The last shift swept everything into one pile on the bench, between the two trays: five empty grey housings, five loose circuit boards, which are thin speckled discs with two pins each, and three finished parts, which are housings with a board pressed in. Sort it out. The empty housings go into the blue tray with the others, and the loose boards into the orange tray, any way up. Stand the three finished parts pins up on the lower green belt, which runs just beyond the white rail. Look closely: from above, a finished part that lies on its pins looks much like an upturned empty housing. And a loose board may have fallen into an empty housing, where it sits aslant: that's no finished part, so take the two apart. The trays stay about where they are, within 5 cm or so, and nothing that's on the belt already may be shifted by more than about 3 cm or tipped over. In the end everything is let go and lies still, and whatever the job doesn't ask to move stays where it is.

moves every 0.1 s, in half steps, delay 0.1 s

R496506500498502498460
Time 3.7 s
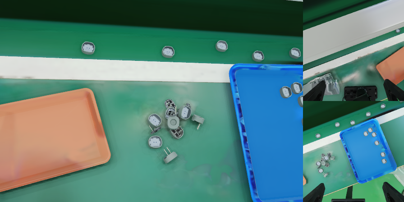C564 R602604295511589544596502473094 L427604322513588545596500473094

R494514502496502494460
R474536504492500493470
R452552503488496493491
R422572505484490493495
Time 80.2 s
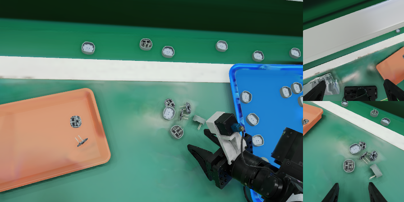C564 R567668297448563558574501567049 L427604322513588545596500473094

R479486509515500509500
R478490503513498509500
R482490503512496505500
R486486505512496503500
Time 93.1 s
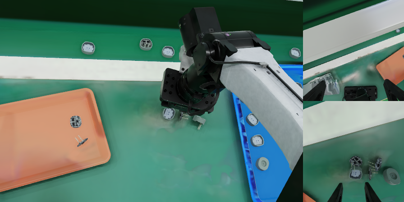C564 R556667313498600500598501483037 L427604322513588545596500473094

hold
hold
hold
hold
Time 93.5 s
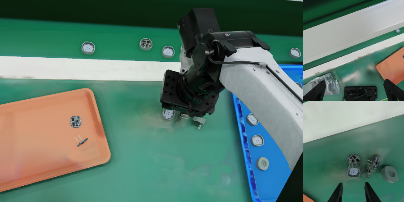C564 R556667312500600499598500483037 L427604322513588545596500473094

R500512500500500500495
R500524500500500498495
R500532500
R500536498
R502528494
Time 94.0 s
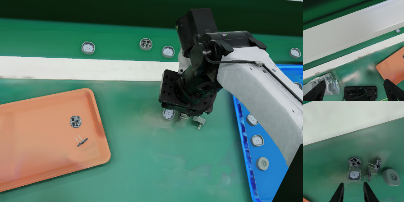C564 R556669313500600499598500483033 L427604322513588545596500473094

R502520494
R502512496
R502512494
R502512494
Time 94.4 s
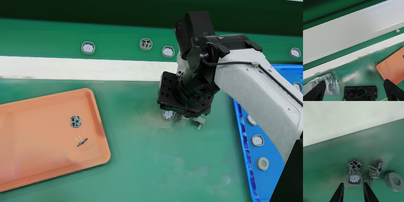C564 R556670313500600499598500483033 L427604322513588545596500473094

R501512492
R502510494
R500506496
R500506500
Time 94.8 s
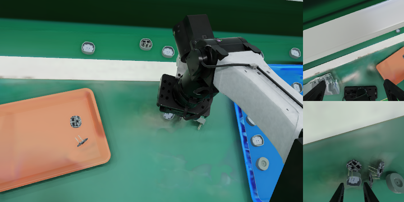C564 R556672312500600499598499483033 L427604322513588545596500473094

R500510500
R500514500
R500516500
R500516500
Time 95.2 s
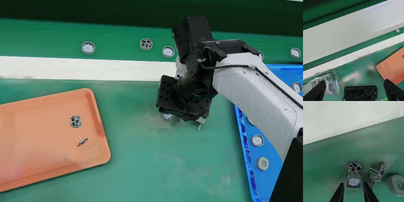C564 R556673312500600499598499483033 L427604322513588545596500473094

R500514500
R500510500
R500506500
hold
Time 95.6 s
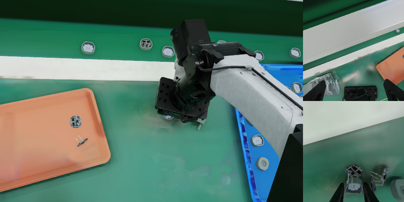C564 R556675312500600499598500483033 L427604322513588545596500473094

hold
hold
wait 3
R502500500500500498484
R502500500500500498484
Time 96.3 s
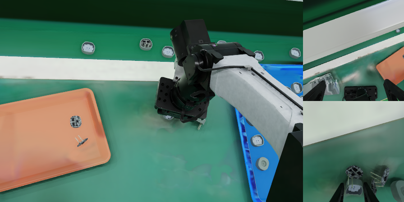C564 R556675312500600499598499483026 L427604322513588545596500473094

R500500500500500498492
R500500500500500500493
R500500500500500500493
R500500500500500500493
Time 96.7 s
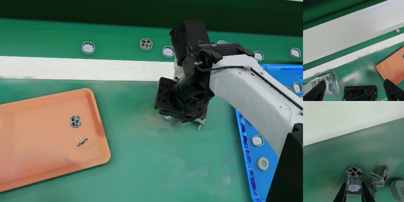C564 R556675312501600499598499483025 L427604322513588545596500473094

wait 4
R500488500
R500476502
R500452502
R500428504
R522422505502498502490
R546426497502494502490
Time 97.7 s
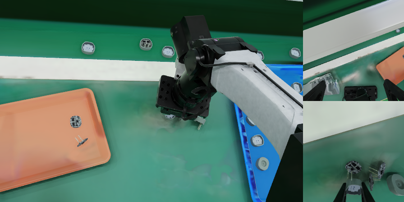C564 R556671312502600497599498483025 L427604322513588545596500473094

R593442488502488502490
R628456488504482504490
R651468485504482504490
R657476476502482504490
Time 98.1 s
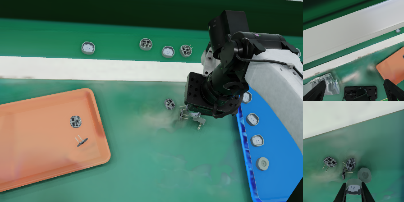C564 R575666311501600497598499483025 L427604322513588545596500473094

R655480476502482504490
R651480479504484504490
R637482485506486502490
R626482498508488501490
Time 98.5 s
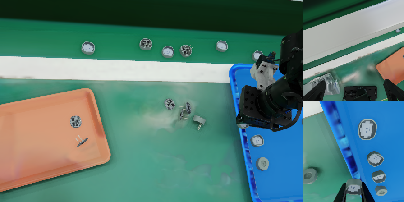C564 R602665306500600496598499481025 L427604322513588545596500473094

R601498512510490499490
R579512519510492497490
R545532517508494500490
R523542521510496499490
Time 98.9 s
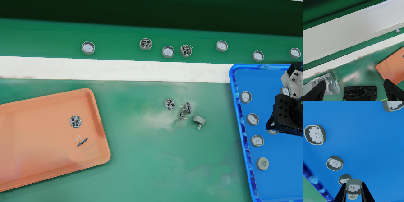C564 R615667305500600497598499481025 L427604322513588545596500473094

R509536511506496500490
R498530496500496502490
R498516498
R500506502
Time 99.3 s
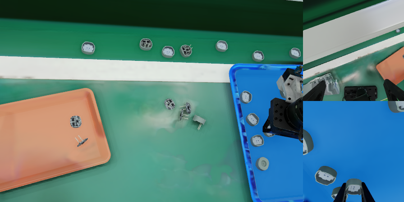C564 R616674305500600497598500482025 L427604322513588545596500473094

R502500504
hold
hold
hold
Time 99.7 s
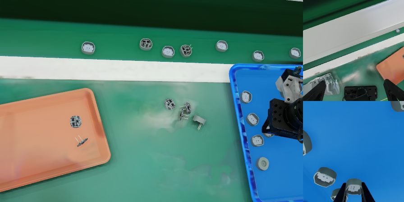C564 R616674306500600497599500483025 L427604322513588545596500473094

R500498502502498502514
R500498502502500502512
R500498502502500502509
hold
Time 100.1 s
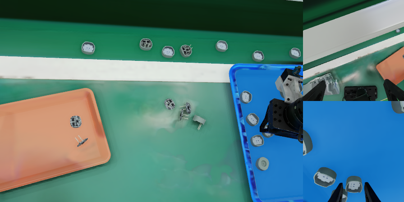C564 R616674306500600498599499484036 L427604322513588545596500473094

hold
hold
hold
hold
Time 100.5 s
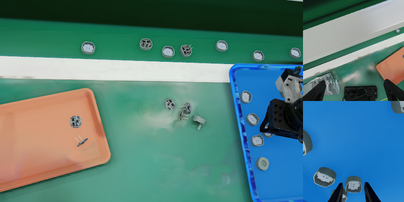C564 R616674306500600498599500484036 L427604322513588545596500473094

R500488502
R500476504
R500452504502496500500
R500428504504492500500
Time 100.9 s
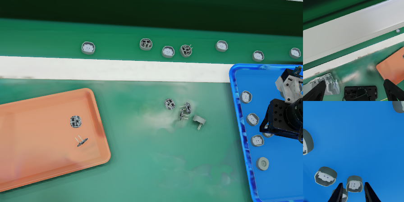C564 R616673306499600498599501484036 L427604322513588545596500473094

R481426509506484502500
R456428509510476501500
R415448519514468501500
R380464532516462501500
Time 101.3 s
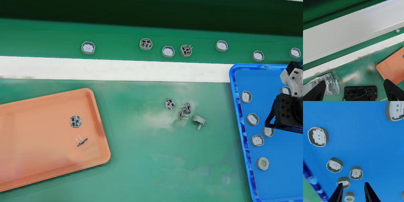C564 R612664308499600501600501493036 L427604322513588545596500473094

R348482534516458503500
R340492536518458503500
R342492536518460501500
R346490538520462501500
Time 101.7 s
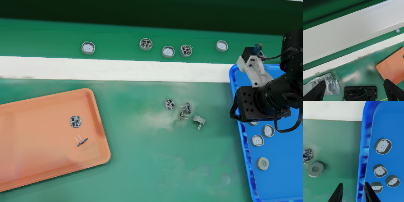C564 R586665312496600505598503520036 L427604322513588545596500473094

R360488535520466499500
R372490530518470499500
R397490524516476499500
R415490523516480499500
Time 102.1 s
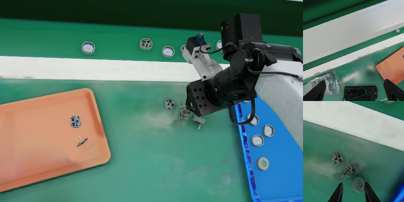C564 R563665316494599510591501542036 L427604322513588545596500473094

R447498521514486499500
R465506520512490499500
R485514511506496498500
R494522500
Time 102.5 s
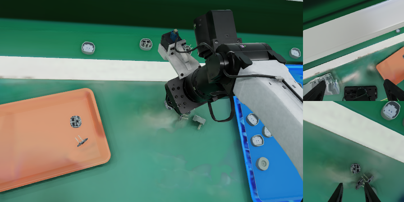C564 R557665318492599514588500548036 L427604322513588545596500473094

R498520496
R500512498
R498504502
R498504504
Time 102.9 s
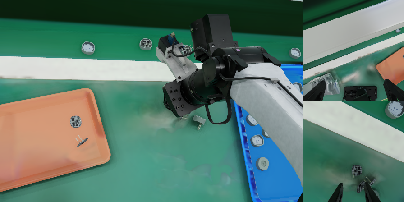C564 R557667317492599514588500548036 L427604322513588545596500473094

R498504502
R498504502
hold
hold
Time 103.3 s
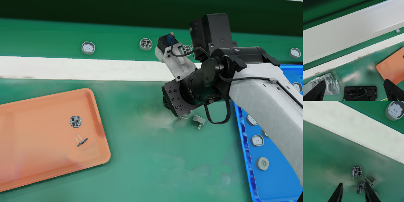C564 R556667317492599514587500549036 L427604322513588545596500473094

hold
hold
hold
hold
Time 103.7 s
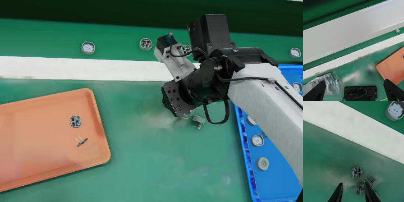C564 R556667317493599514587499548036 L427604322513588545596500473094

hold
R500512500498500500480
R500522500498498502480
R500526500498498502489
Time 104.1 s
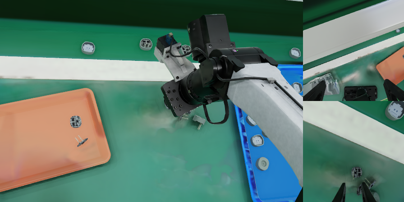C564 R556669317493599514588499548017 L427604322513588545596500473094

R500520500
R500514506
R500512508
R500514506
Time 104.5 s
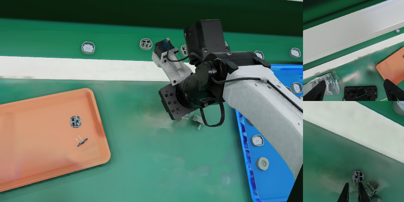C564 R556672317494599513588499548017 L427604322513588545596500473094

R500516504
R500514504
R500508506
R500504506
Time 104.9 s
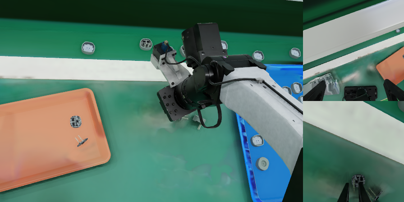C564 R556675317494599513588499548017 L427604322513588545596500473094

R500500504
hold
hold
hold
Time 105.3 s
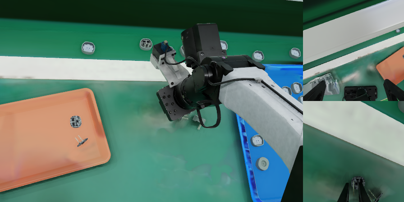C564 R556675317494599513588499548017 L427604322513588545596500473094

R500498502500498502483
R500498500500496502483
hold
hold
